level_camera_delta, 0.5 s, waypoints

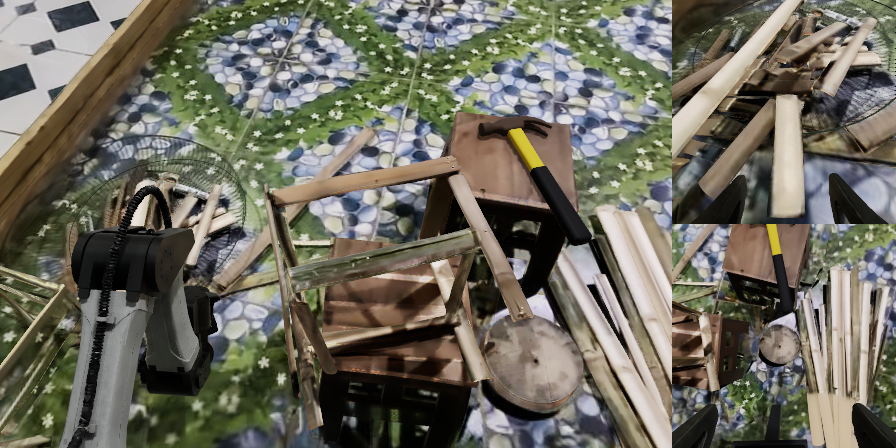R 403 390 349, -2 89 45, 100 1 2, 94. L -301 862 443, -41 55 73, 89 6 46, 59. Camera 961, 0 80 59, 100 0 0

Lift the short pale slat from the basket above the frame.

L499516505502500499499
